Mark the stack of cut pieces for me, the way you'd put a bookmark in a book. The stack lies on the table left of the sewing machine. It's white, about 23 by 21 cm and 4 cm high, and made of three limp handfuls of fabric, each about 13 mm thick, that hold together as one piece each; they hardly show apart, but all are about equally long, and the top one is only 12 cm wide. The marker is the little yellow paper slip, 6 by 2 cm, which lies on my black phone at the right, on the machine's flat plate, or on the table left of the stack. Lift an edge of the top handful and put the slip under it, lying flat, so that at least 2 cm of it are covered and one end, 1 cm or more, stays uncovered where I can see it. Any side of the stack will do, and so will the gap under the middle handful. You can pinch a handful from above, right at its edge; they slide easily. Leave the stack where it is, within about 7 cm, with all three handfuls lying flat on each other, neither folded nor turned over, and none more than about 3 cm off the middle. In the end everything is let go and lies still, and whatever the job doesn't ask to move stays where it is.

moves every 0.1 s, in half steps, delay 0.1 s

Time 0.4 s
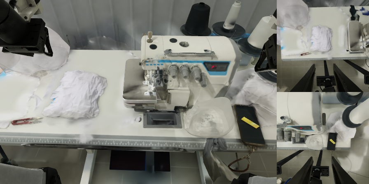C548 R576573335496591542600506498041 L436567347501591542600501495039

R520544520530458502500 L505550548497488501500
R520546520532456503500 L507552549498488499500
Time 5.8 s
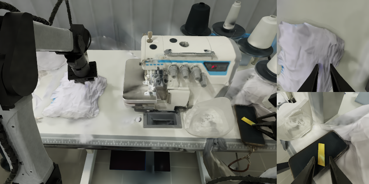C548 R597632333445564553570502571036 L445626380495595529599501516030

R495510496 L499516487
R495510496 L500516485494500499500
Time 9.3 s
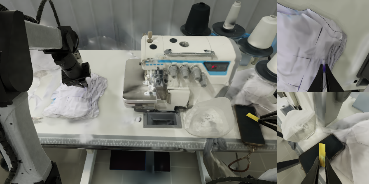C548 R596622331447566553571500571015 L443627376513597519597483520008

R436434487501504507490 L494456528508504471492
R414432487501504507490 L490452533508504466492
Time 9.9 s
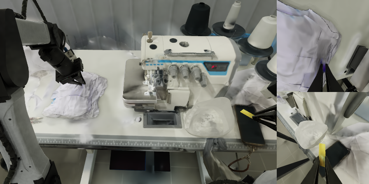C548 R584614327448567552572501570015 L442624376531594515591466522008

R434464506507508505490 L490462533513504475492
R439466511509510504490 L488464532513504475492
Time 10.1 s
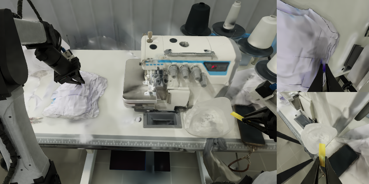C548 R576613326447568551571503570015 L441624376538591514588460523008

R432472510508510506490 L488464532514504473492
R410476507508508508490 L486466531512504468492
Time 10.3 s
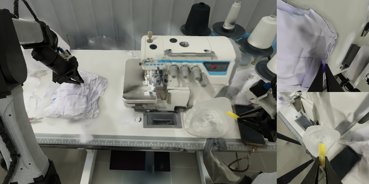C548 R572613326449568552572502569015 L441624377543589513586455524008

R437472510508508506490 L489468530513504475492
R442474512508510506490 L492468529515504485492
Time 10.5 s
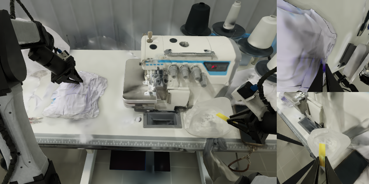C548 R564613325448568552572502570015 L440624377550586511582449525008

R434478511508510508490 L495468526518504493492
R424480509507508505490 L495468526519504495492
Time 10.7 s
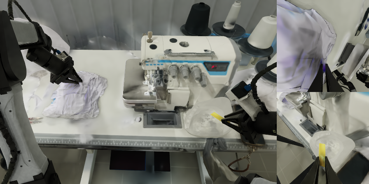C548 R560612325449568553573502568015 L440624377552584511581447525008

R422480508507510505490 L494468528517502496492
R426480514507514505490 L495470526516502498492
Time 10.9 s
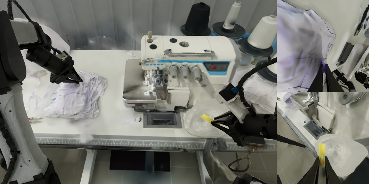C548 R552613324448568552572502570015 L440623377553584512580445524008

R437484514506514507490 L496476520513500499492
R438482517506516507490 L498488510509500500492
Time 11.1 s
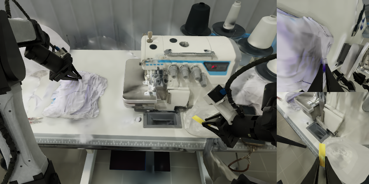C548 R545613323448568552571502570015 L439621379554583514580444522008

R437482521507518505490 L498492506
R439480519507516505490 L498494504
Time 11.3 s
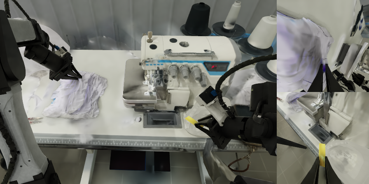C548 R539614322448568552572501570015 L439621380555582515580443521008

R438480521508518506490 L499494502
R436476527510522507490 L500494500
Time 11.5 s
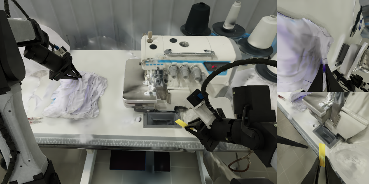C548 R533615321448569550571502570015 L439620380555582515579443521008

R436476527512520507490 L500496500
R433472530514520508490
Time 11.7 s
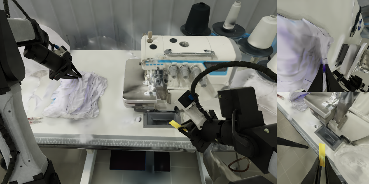C548 R527616320449570550571502570015 L439620380555582516580443520008

R430472535515522511490 L500502496
R418472534517520512490 L500502496
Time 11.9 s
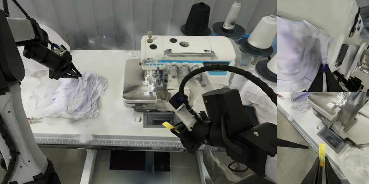C548 R522617320451571550572501569015 L439620381554582517580443520008

R439464535518520514490 L500502496
R437458540519520517490
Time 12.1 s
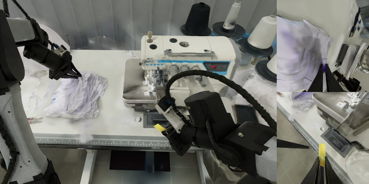C548 R516620320453573549572500569015 L439620381554582517580443520008

R427454543518520519490
R401454538518514519490
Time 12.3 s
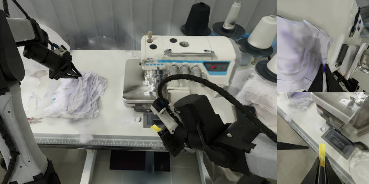C548 R513622320456574551575499566015 L439620381554582517580443520008

R415442540519512521490
R410436546520514524490
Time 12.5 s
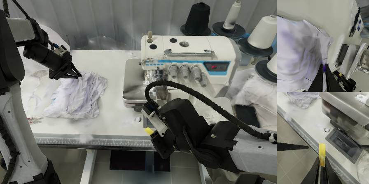C548 R508625320458576550575497566015 L439620381554582517580443520008

R401430547521512527490
R384440541518510525490
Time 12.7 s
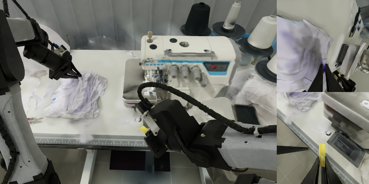C548 R504624322459575552576496564015 L439620381554582517580443520008

R406442536516508524490
R407442538516510524490
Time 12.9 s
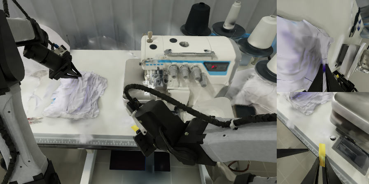C548 R497625323459574553576496564015 L439620381554582517580443520008

R403446538516510524490
R384452537514508523490
